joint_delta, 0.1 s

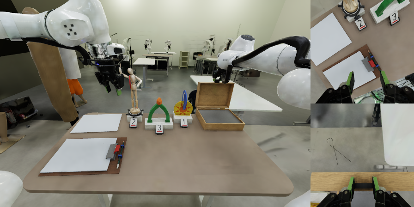R joints -15 28 14 -72 -5 135 -1, 838 -455 283, 58 1 -82, 2 -100 0, 37. L joints -90 -33 49 -112 29 99 -21, 461 204 325, 16 -7 -98, -41 -91 0, 54. Camera -87 5 555, 89 0 -46, 1 -100 1

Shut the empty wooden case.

R500500500500500499500463 L499499501498497502501501
